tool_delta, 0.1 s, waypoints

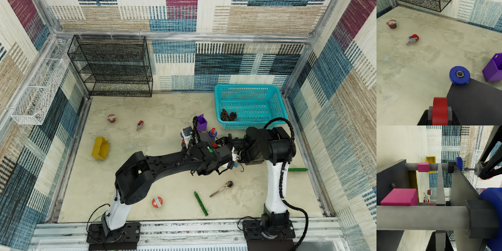R 120 900 516, -100 0 -5, 0 -100 1, 6. L 1 813 469, -40 51 76, 89 0 46, 19. Camera 982, 1 82 57, 100 -1 0

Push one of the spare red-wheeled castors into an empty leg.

R500500500500500502494 L497498501500500501481
